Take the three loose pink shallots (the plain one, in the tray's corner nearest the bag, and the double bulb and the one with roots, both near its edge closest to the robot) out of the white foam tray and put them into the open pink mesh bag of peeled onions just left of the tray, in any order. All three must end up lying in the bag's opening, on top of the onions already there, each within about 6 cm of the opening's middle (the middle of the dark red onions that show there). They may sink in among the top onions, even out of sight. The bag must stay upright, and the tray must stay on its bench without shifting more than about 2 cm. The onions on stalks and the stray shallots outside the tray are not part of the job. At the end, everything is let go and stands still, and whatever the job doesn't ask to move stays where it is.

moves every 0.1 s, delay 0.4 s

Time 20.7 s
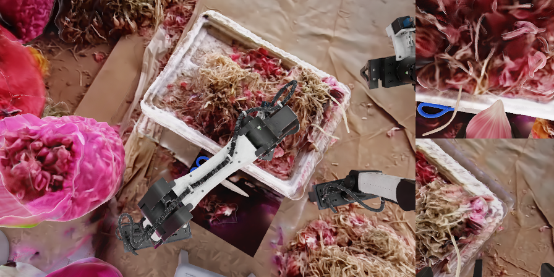C577 R612689340491589545598500521094 L535726299510598516597494477033

L415467491504460493500
L416469491505461494500
L418471492506462495500
L419471493507463496500
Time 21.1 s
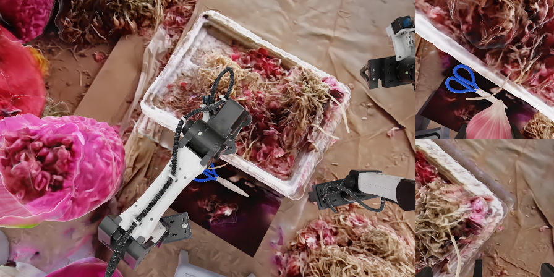C577 R612689340491589545598500521094 L508712299511596524597485517033

L421469493509463498500
L422466493511464499500
L423466489512464500500
L422467485512464501500
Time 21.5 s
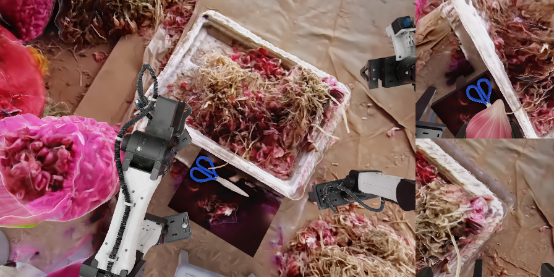C577 R612689340491589545598500521094 L479702300503594535579476556033

L424471479510465502500
L426474476509465503500
L426482474507465501500
L425488475506464500500
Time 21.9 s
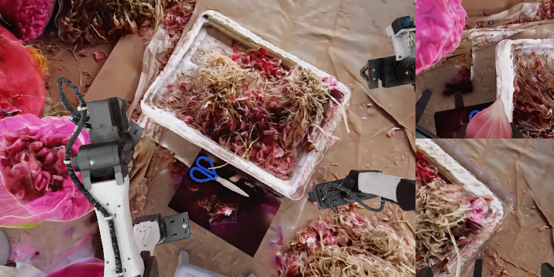C577 R612689340491589545598500521094 L450695298487591540546470584033

L425499478505464497500
L426506482505465495500
L438522490503471492500
L450533496501476490500
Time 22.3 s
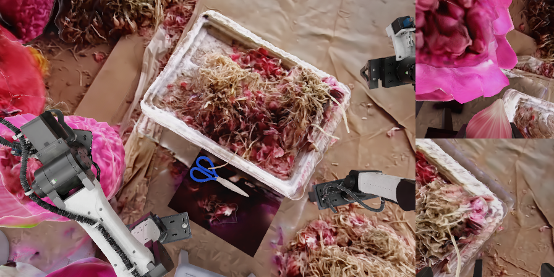C577 R612689340491589545598500521094 L423690289469588535507466594033

L469539501499484490500
L480543501498489490500
L489541500498492491500
L492535501498494493500
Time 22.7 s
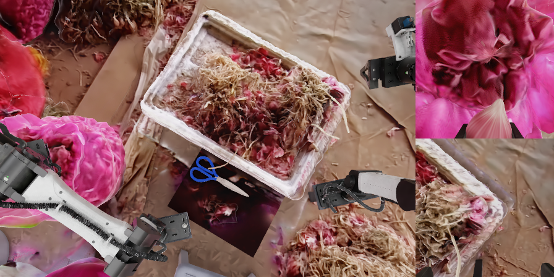C577 R612689340491589545598500521094 L401697281468593520470470591033

L494526501499496495500
L495520501500497497500
L496511501501497499500
L496505500501497500500
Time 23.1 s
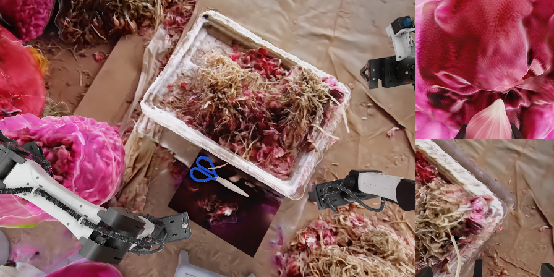C577 R612689340491589545598500521094 L396712280480597511458481588033

L496501501501497500500
L497501500
L497500500
L497498500502497501500
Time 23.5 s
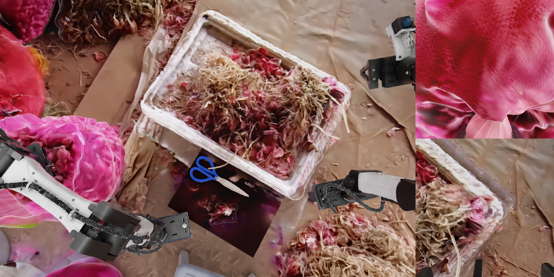C577 R612689340491589545598500521094 L395719281484598509456485588033

L498498500
L498498500
hold
hold
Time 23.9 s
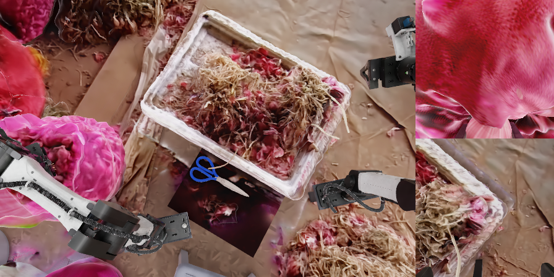C577 R612689340491589545598500521094 L395719281484598509455485588033

hold
hold
hold
hold
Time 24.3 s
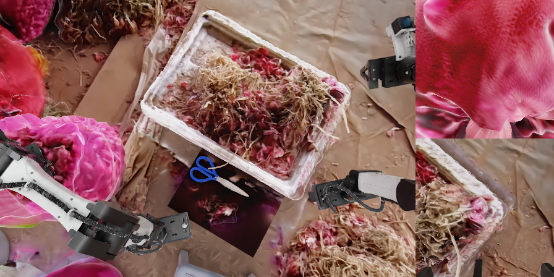C577 R612689340491589545598500521094 L394719281484598509453484587033

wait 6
L501499499500501500516
L500499500500501500516
L500500500500501500510
hold
hold
hold
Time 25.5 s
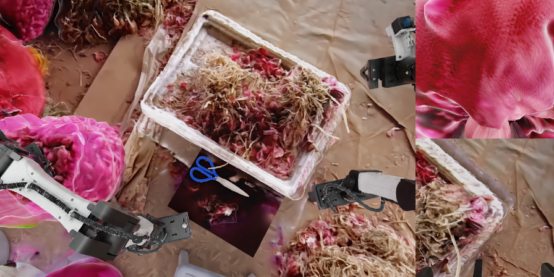C577 R612689340491589545598500521094 L394719281483598510453483587043

L501488500501501503500
L501475500503501506500
L504452501506502512500
L507431502508504517500
L525423505508510520500
L543427505505516520500
